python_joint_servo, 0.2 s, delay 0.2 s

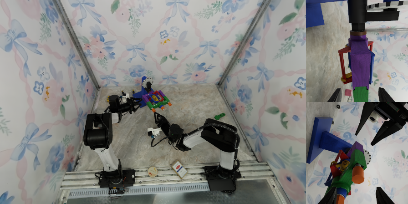R joints 59 113 42 72 31 -115, 319 61 158, 88 48 1, -20 35 91, 51. L joints 3 105 50 34 61 -71, 426 173 166, 48 -87 -15, 7 -13 99, 47. Camera -123 113 859, 62 -3 -78, -5 -100 1
right.servo_j([1.033, 1.979, 0.729, 1.263, 0.539, -2.006])
right.gripper.move(0.051)
left.servo_j([0.045, 1.828, 0.864, 0.600, 1.072, -1.236])
left.gripper.move(0.047)

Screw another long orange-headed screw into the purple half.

right.servo_j([1.030, 1.983, 0.728, 1.281, 0.536, -2.012])
right.gripper.move(0.052)
left.servo_j([0.045, 1.827, 0.864, 0.600, 1.072, -1.236])
left.gripper.move(0.048)
